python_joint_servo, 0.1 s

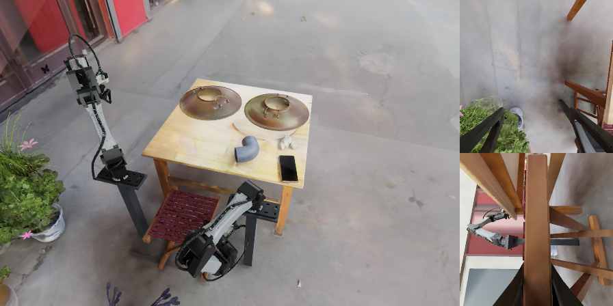R joints 152 190 72 -62 82 -91, -27 -97 311, 58 82 0, 2 -1 -100, 31. L joints 45 114 105 -69 13 44, 331 574 634, 31 -1 -95, -1 -100 1, 92. Camera -657 -395 1408, 70 20 -69, 27 -96 -1
right.servo_j([2.654, 3.322, 1.248, -1.084, 1.440, -1.580])
right.gripper.move(0.031)
left.servo_j([0.782, 1.986, 1.841, -1.211, 0.224, 0.764])
left.gripper.move(0.092)

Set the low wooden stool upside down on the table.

right.servo_j([2.713, 3.170, 1.160, -1.149, 1.380, -1.559])
right.gripper.move(0.000)
left.servo_j([0.782, 1.986, 1.840, -1.211, 0.224, 0.764])
left.gripper.move(0.093)
